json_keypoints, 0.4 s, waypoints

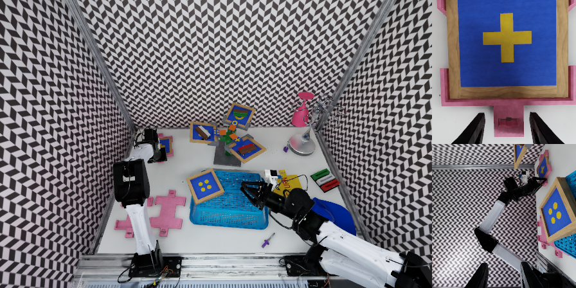R 214 -39 256, 50 87 -1, -1 -1 -100, 36. L 503 375 28, 40 7 -91, 16 -99 -1, 51. Camera -107 58 905, 63 1 -78, -1 -100 -1
{"right": {"points": [154.8, -142.9, 257.4, 214.3, -38.4, 283.9, 214.1, -38.9, 228.3]}, "left": {"points": [455.7, 366.1, 138.1, 509.0, 339.4, 28.0, 497.8, 410.0, 28.7]}}

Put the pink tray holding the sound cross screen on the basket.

{"left": {"points": [453.9, 365.2, 130.8, 507.7, 338.2, 20.9, 495.5, 409.3, 21.1]}}
